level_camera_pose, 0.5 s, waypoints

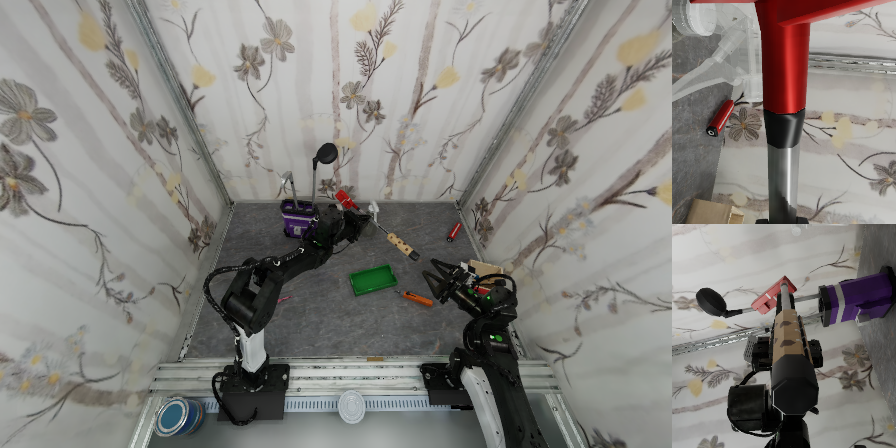R 286 643 355, -62 2 78, -16 98 -15, 54. L 114 652 552, 77 18 61, 13 -98 12, 10. Camera 897, 1 78 63, 100 -1 0
R572661339438502578484598485054 L529663388577518561513402512010

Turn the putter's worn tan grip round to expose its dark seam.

R571659339438501578484598487054 L530661389578513561510401509000
